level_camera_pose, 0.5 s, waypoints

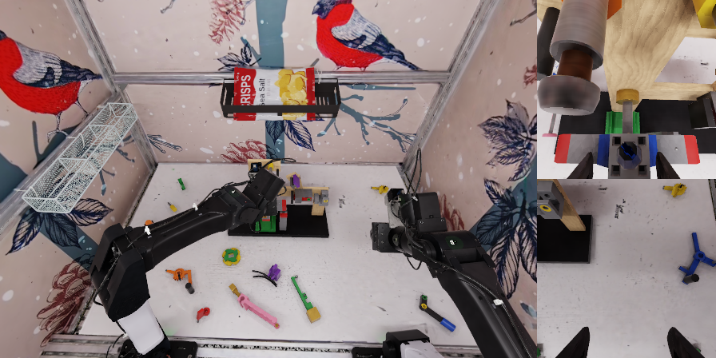R 292 587 361, 1 79 61, 100 1 -3, 61. L -32 609 499, 8 69 72, 100 -9 -3, 48. Camera 802, -1 72 70, 100 2 0
R573647340501579561600501497061 L492652375508569572600491497048

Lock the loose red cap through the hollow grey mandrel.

R573647340501579561600501497060 L476645365505573568600495497042
